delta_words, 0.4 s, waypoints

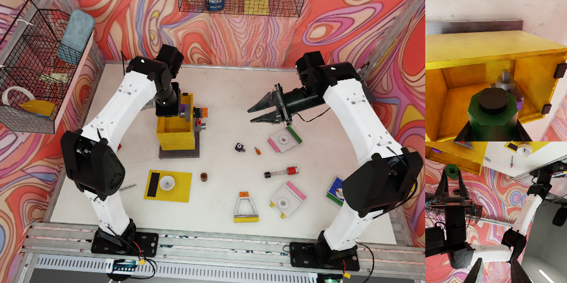R 107 564 388, -92 38 -12, 23 24 -94, 26. L -127 671 485, 7 96 26, -3 -26 97, 36. Camera 853, 0 88 48, 100 0 0

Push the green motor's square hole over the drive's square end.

R right 0 tipaway 0 open 1 L left 7 down 27 away 22 tipnear 8 close 36
